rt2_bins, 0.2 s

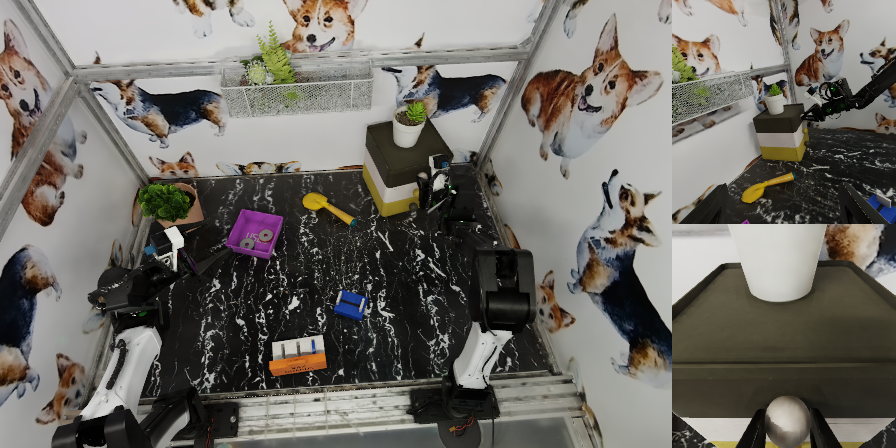R 550 -312 180, 94 23 -27, 24 -97 0, 29. L 295 200 333, 53 -84 15, -82 -55 -17, 76. Camera -110 -26 954, 56 -3 -83, -6 -100 -1

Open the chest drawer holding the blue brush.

0 128 128 128 128 128 128 197 128 128 128 128 128 128 47
